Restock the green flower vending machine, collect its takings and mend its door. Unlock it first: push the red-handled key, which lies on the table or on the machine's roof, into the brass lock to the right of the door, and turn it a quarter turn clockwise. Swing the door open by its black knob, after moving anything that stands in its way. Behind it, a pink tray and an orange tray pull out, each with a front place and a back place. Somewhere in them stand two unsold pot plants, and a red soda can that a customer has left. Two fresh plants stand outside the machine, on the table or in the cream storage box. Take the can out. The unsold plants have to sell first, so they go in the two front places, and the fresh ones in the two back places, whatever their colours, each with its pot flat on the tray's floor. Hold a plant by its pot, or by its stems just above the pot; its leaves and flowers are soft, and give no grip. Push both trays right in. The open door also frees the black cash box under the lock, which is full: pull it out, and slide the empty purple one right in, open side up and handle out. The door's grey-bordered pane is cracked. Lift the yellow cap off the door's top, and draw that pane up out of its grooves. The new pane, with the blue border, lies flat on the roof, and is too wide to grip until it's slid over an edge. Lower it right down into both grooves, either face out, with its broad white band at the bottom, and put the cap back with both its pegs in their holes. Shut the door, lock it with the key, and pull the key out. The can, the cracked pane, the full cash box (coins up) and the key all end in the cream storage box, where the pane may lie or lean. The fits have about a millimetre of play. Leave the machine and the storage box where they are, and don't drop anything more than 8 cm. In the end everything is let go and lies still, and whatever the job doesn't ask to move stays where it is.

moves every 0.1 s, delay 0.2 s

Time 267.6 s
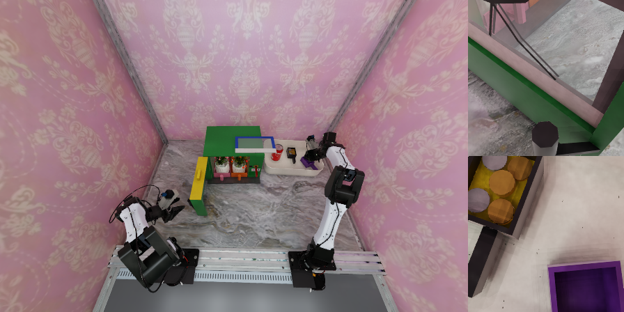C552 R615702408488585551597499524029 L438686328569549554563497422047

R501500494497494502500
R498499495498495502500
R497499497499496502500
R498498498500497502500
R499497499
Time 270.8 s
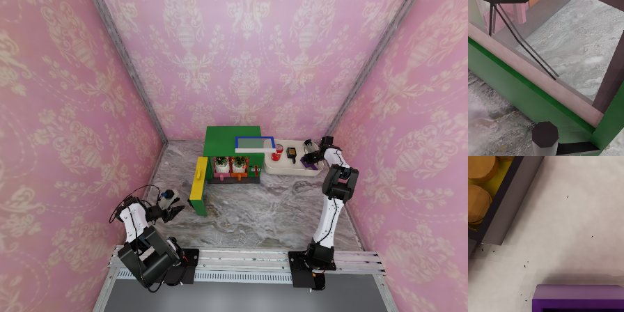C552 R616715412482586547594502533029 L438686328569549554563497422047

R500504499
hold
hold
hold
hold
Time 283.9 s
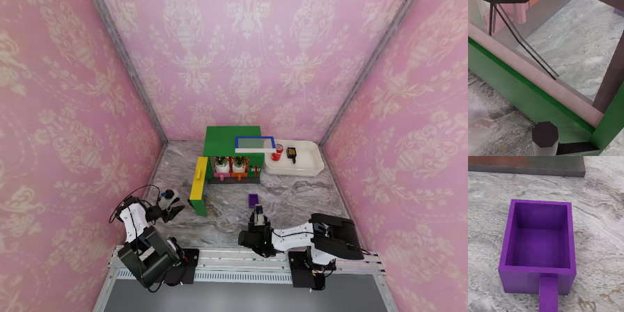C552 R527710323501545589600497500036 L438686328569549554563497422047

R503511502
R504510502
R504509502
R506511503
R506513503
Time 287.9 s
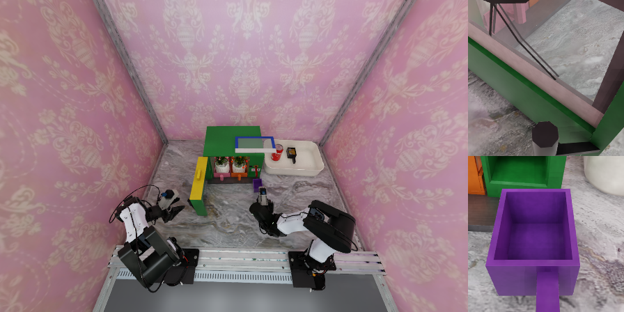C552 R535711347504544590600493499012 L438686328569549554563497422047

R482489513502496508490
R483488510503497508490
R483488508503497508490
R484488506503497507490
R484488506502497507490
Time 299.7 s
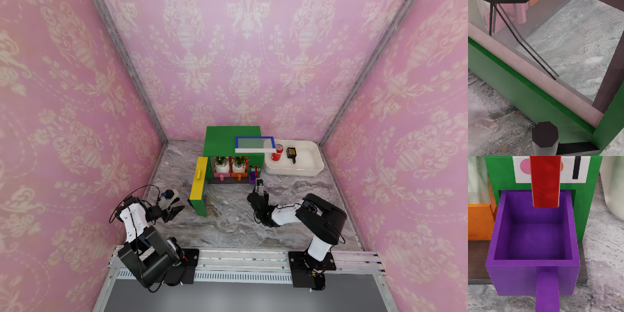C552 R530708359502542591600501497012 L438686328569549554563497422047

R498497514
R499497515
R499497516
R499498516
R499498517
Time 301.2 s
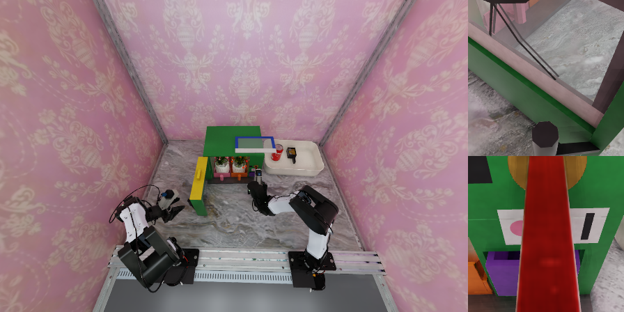C552 R530708372503542590600501496012 L438686328569549554563497422047

R500500514
R500500513501498501490
R500500510
R500500508
R500500508
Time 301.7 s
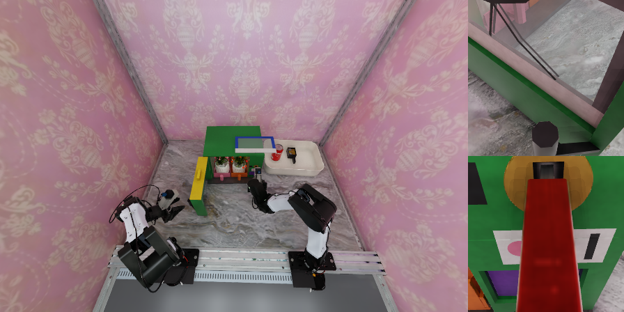C552 R530708375503542591600501496012 L438686328569549554563497422047

R500500508
R500500508
R500500508
R500500508
R500500508
R500500508501498501525 L504507505
R500500508501498501525 L509513510
R500501507501498501520 L512520515
R499515496496496497500 L512521518
R498524489493495495500 L508520522502497501500
R499524489492495495500 L506519524502496501500
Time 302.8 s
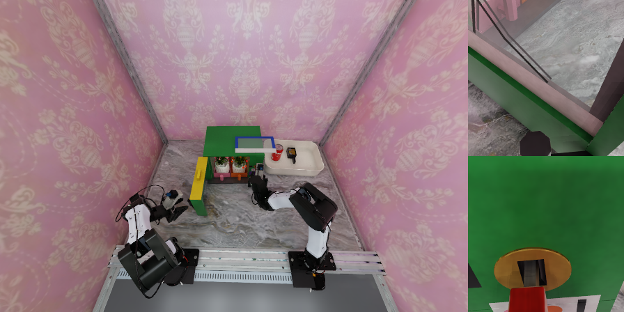C552 R531702380503535594600507494035 L442690329570549551561495421047

R501520475493497496500 L501512521503496502500
R501512463495498497500 L496505516503496502500
R501505468497499498500 L494501512503496503500
R502489468 L496501507502498503495
R505478469503503505500 L497502504502499503495
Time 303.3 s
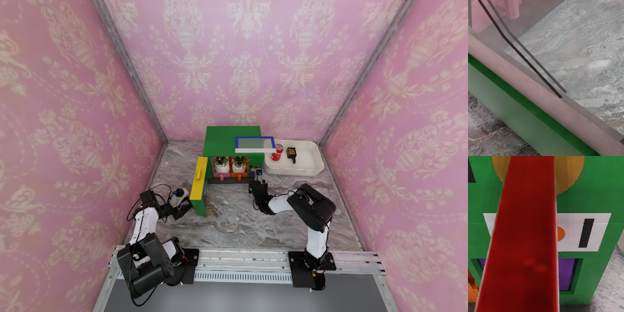C552 R531710374501542591600501498035 L445696334570548552562494422047

R508480474503504505500 L498502503501499503494
R515475478503501508500 L499502502501500502494
R524471483502499511500 L499501501501500501494
R528468482501497512500 L499501500501500501494
R527462487502494516500 L500501500500500500494
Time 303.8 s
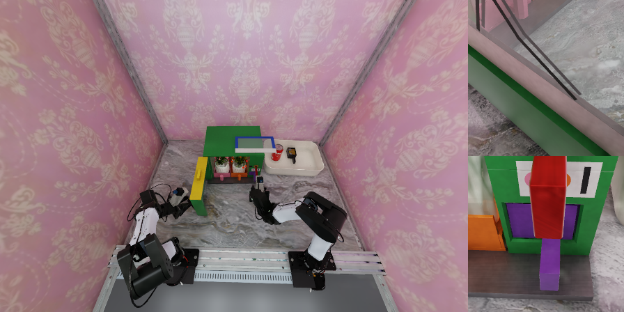C552 R532707361496543590600502503035 L444696335569549554564496423038

R525464489501491516500 L500500499500500500494
R526470488499489515500 L500499500500500500494
R524471489497487516500 L500499500500500500494
R522471490496485516500 L500499500500500500494
R516479490496486513500 L499499501501500501494
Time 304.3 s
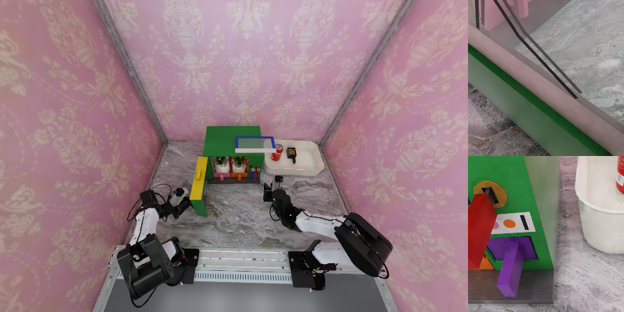C552 R545692356484537592597521508035 L444697335568549554564496423027

R511485492494484514500 L513499498501496501494
R509489494492483515500 L527499495501492501494
R507490496492485514500 L529498494501490501494
R505481501493485517500 L531498497499487497494
R501471507495484520500 L532497499498485496495
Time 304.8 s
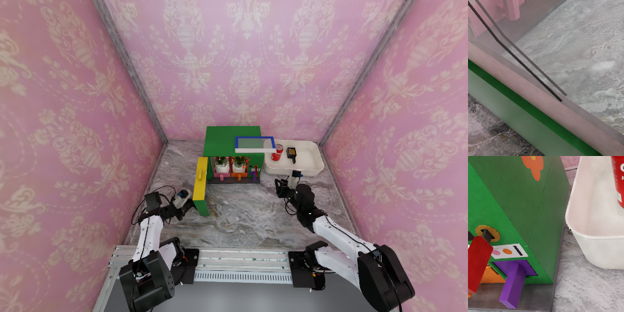C552 R557684356470535589591539516035 L450697333566550557565500424019

R500470509497486518500 L529499499498486496495
R500474512495486519506 L530499503498484497507
R499476512494485520506 L533497505498484497500
R499477512495487518500 L529497506499485498500
R502474515495488518500 L527496510500483498500
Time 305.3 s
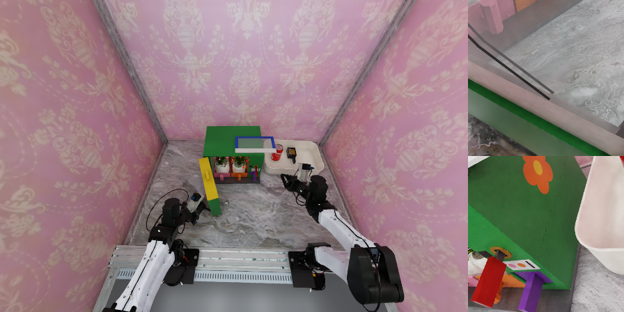C552 R562678360455533583581555522038 L462697330559549564574500433019

R500472517495487519500 L530496512500482497500
R502474517496489517500 L527496512501484498500
R503474517495489518505 L528495515501483499500
R503473517495488519505 L529495517502483499500
R503473517496490517500 L527495517502485499500
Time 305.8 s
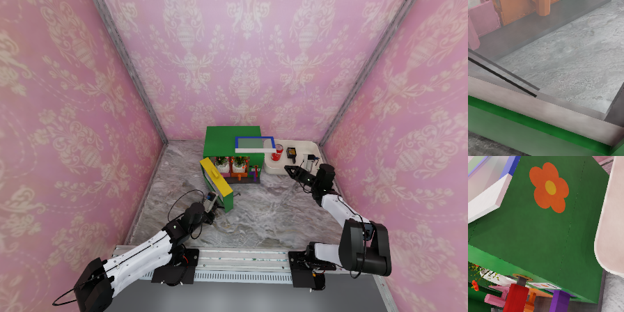C552 R567673369439528574563574523042 L479697331549550572583498444019

R503473519496490517500 L528494520502484499500
R502473520495489517500 L528497521502484500500
R502475519496490515500 L524498519502485500500
R501476524494489516505 L514496514502490499500
R499477527492487518505 L501497506502494500500
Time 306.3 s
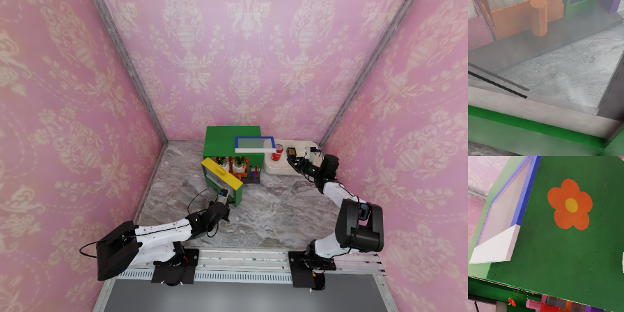C552 R570668379427520566544587522045 L492697337537551578591498458019

R494479535489485519505 L498498503501496501500
R491483537487485519500 L498498503501496501500
R491485522490488513500 L498498503501496501500
R487487520491488511500 L498498503501496501500
R482488519491488510500 L497498503501497501500
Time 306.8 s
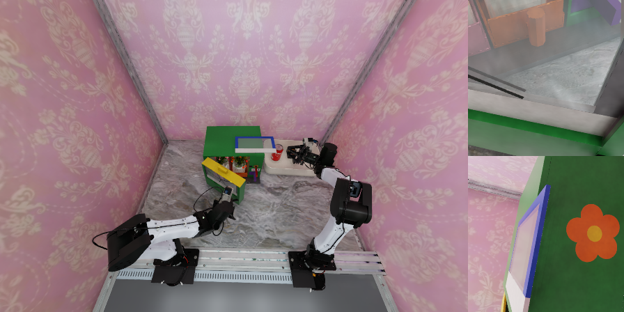C552 R571665393416510554521597514051 L495697338534550579592498462019

R480490524491488510500 L497498503501497501500
R485495515492491507500 L497498503
R488495511493492506505 L497498503
R490491510495493505505 L497498503
R490490513496493504500 L497498502
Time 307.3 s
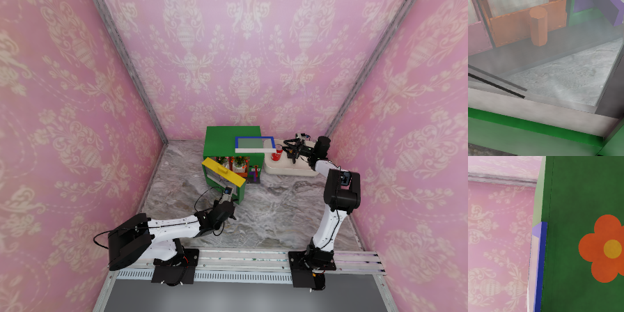C552 R567666402410506543508600505052 L495697338533551580593498463019

R490493511496494504500 L498498502
R490495508496494504500 L498498502
R492496507496495503500 L498498502
R493495507497495503500 L499498502
R493493507498496502500 L499498502
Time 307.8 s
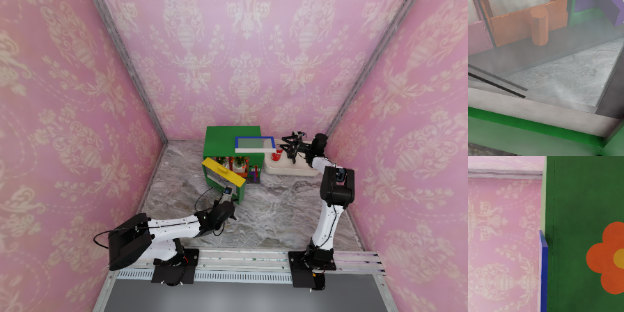C552 R565665407407503538503600500056 L495697338532551580593498463019

R492493506498496502500 L499498501
R493494504498497502500 L499498501
R494494502499497501500 L499498501
R496495501 L499498501
R497494501 L499498502
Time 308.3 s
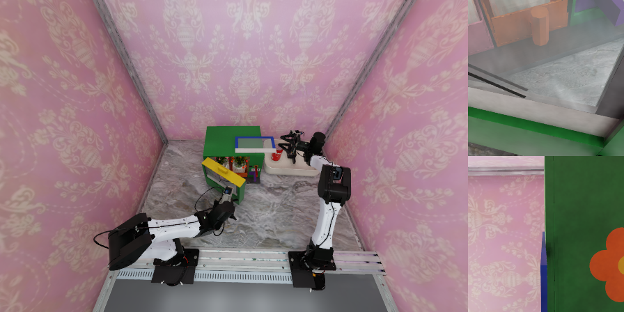C552 R564665410406502535500600496056 L495697338532551580593499464019

R497495501 L499498501
R497496501 L499498501
R497497500 L499498501
R498499500 L499498501
L499498501
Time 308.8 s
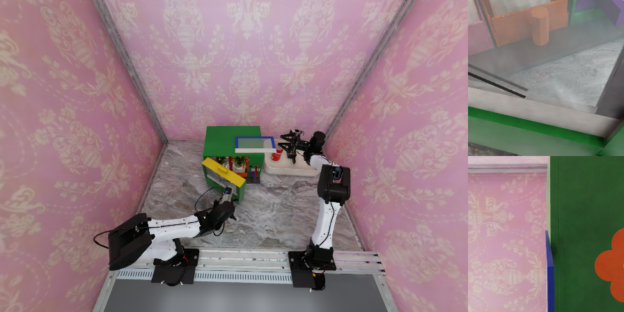C552 R563664410406501533500600497056 L495697338532551580593499464019

L499498501
L499498501
L500498501
L499498501
L500498501
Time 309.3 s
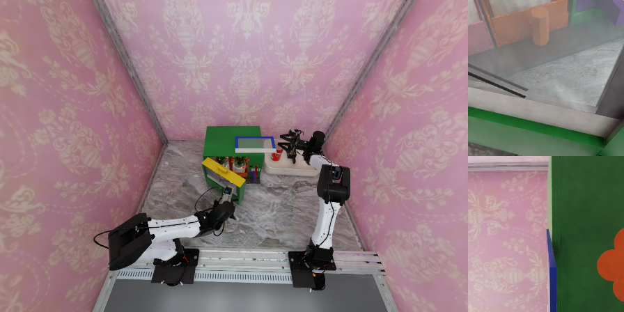C552 R563664410406501533500600497056 L495697338532551580593499464019

L500498501
L500498501
hold
L500499501
hold
L500498501
L500498501
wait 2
R492500503 L500499501501500499531
R484500505 L500499501501500499531
R477500508 L504501498499502497518
R473501509 L511506493495506495500
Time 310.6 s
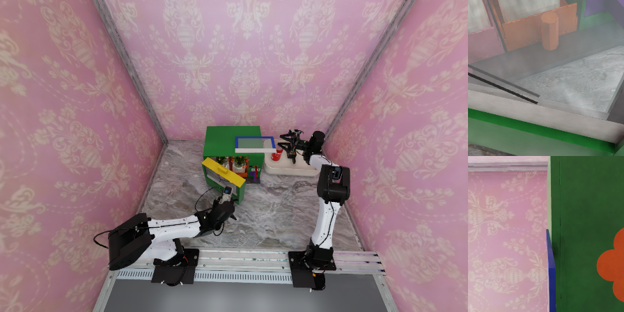C552 R562664410405501532500600496056 L493696340527548583594503467040

R474502511 L512508492494507495500
R477502511501503500500 L512508492494507495500
R487501510501504500500 L511508491494507496500
R494501507501504500500 L510508492494506497500
R500500506501504500460 L504499483495505498500
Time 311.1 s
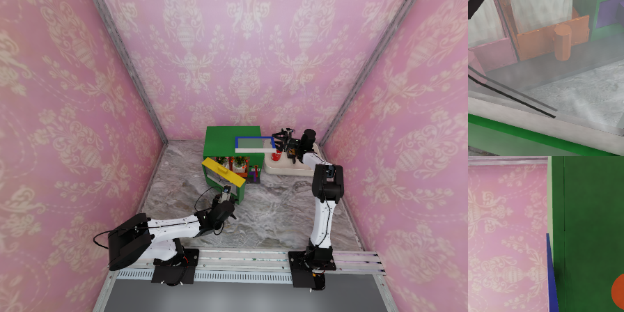C552 R552664412404501530500600496056 L492695341526546585595504469049

R501500504501503500460 L498490474496504499500
R502500504501503500462 L491481466498502500500
R502500503501502500484 L486479465
R501500502 L476478477498498505500
R501498502 L470475489498497507500
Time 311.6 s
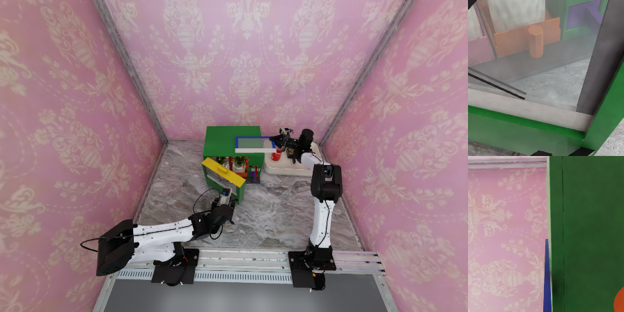C552 R550665413405501531500600496004 L494689333536546581592495462049

R501499502 L468474496498496507500
R501499502 L467474501498497508500
R501499502 L467476504497498509500
R501499502 L468475505497500509500
L479486501497503509500
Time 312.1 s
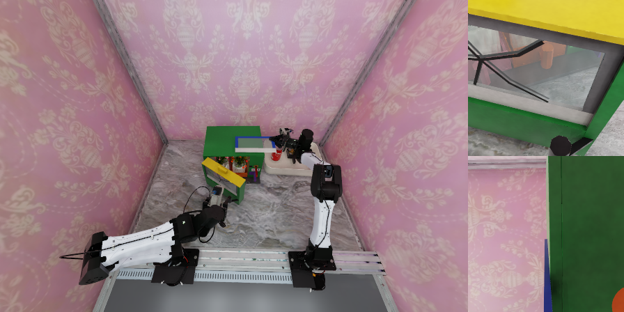C552 R550665413405501531500600496004 L485674329535545582593493465049

R502498497500505500497 L487487507495507510508
R504497494500510500497 L491487514492510511508
R505496490500513500497 L492477521491511510505
R506496487498516500497 L503479525489516510511
R506495486498517500497 L513488526487521511510
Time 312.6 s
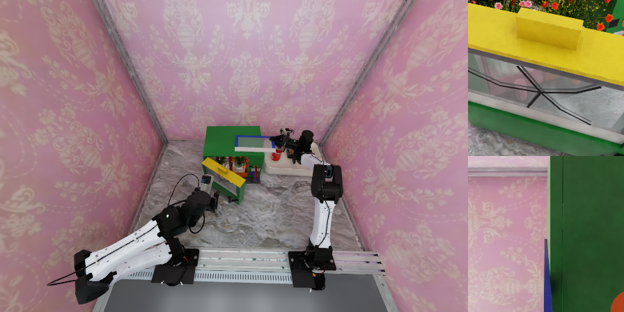C552 R550665413407501537500600498004 L476663336531548582594494468057

R505495486498516500497 L518497525486522511506
R505495486499517500497 L521499524485523510511
R505495486500518500497 L521498525485523509511
R505495487500518500497 L518492523487521507506
R506495486500521500497 L513498511491516505500
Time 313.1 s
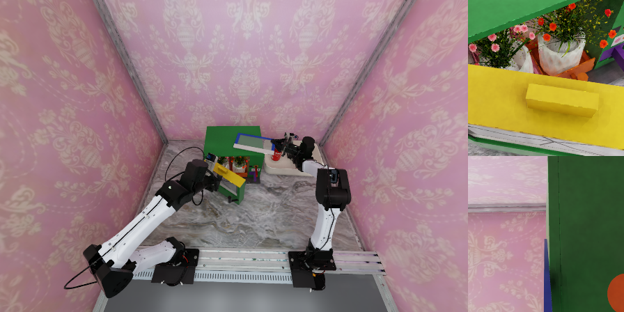C552 R552665409416501555500600497004 L479656351536562569589498455075

R506495484500524500497 L509507497492512504500
R506495483500527500497 L505511490494509504500
R507495483500528500497 L503508493496506503500
R508496486500528500497 L503505497497504502500
R510496487500529499497 L503504498498504502500
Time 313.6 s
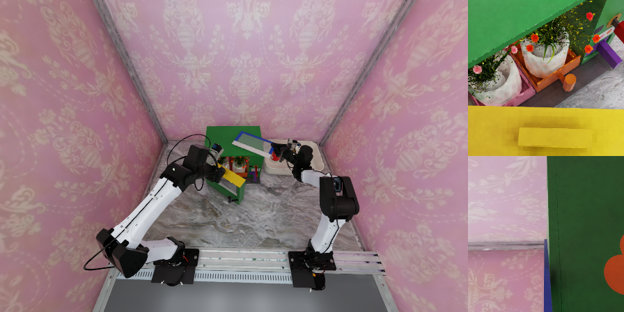C552 R551665402433502574499600496004 L482653356541569560583498445078

R510496488500528499497 L502503499498503501500
R512496488500528499497 L502503500
R512497489500526499497
R512497490500524499497
R513497492500518499497
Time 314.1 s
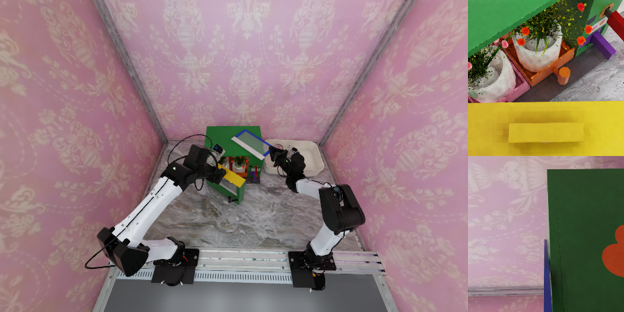C552 R548664397456502590499600497004 L483655355543571556581498441078

R513498492500517499497
R511498491500516499497
R508499490500513499497
R506500489500512499497
R506501489500512499497
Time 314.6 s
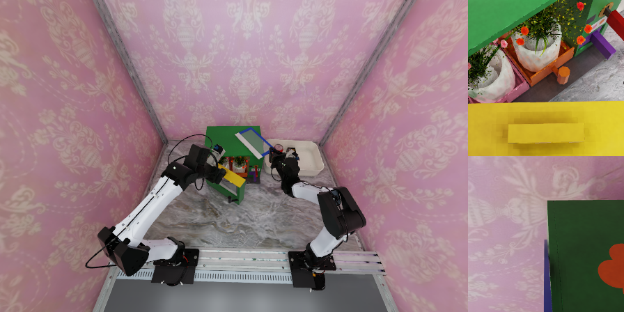C552 R550664396473502596499600497004 L483655355543571556581498441078

R506500490500510499497
R509500492500507499497
R510500494499505499497
R509500494499503499497
R508499494
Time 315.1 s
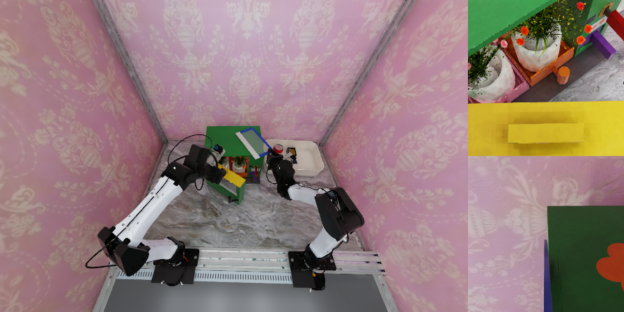C552 R548665394483502599498600498004 L483655355543571556581498441078

R507500494
R505500495
R503500497
R502500499
hold
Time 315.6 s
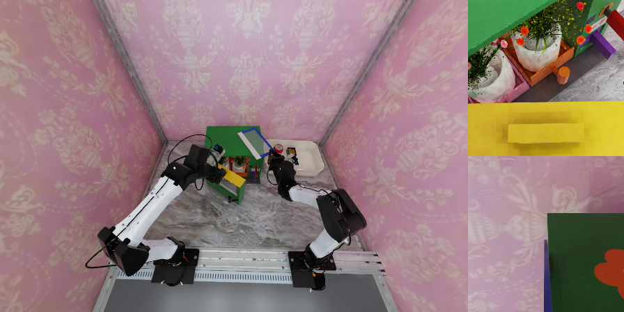C552 R550664393486502599499600498004 L483655355543571556581498441078

hold
hold
hold
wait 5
R498501499
R498501499
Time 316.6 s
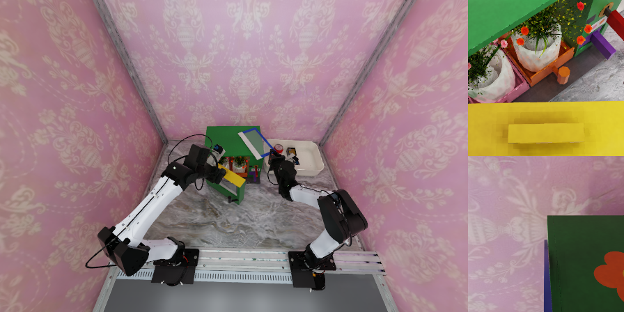C552 R550664392486502599499600497004 L483655355543571556581498441078

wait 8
R499501500500500500537 L502505503
R500501500500500500537 L504511507
R500498501501500500525 L506516509
R500494501 L507522510
R499494501 L507526509
R499494501 L507526509
